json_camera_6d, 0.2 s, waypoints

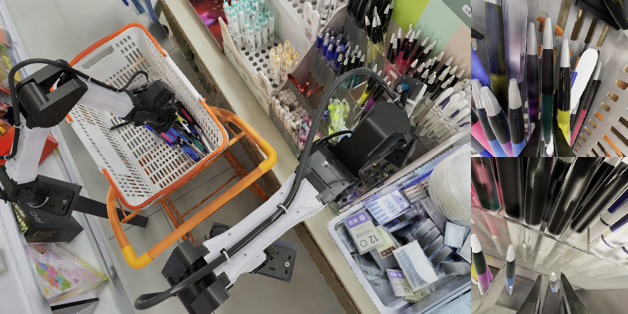R 320 -63 641, 77 -36 52, 63 54 -56, 18. L -208 -124 1172, 32 5 95, 60 -78 -16, 11. Camera 900, -11 -29 -95
{"right": {"position": [0.320, -0.063, 0.641], "rotation": [0.082, -0.761, -0.644, 0.628, 0.541, -0.560], "gripper": 0.018}, "left": {"position": [-0.208, -0.124, 1.172], "rotation": [-0.732, -0.622, 0.277, 0.602, -0.781, -0.165], "gripper": 0.011}}

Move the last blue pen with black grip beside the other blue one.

{"right": {"position": [0.324, -0.058, 0.647], "rotation": [0.105, -0.770, -0.629, 0.624, 0.544, -0.562], "gripper": 0.007}, "left": {"position": [-0.208, -0.124, 1.172], "rotation": [-0.734, -0.620, 0.276, 0.599, -0.783, -0.168], "gripper": 0.000}}
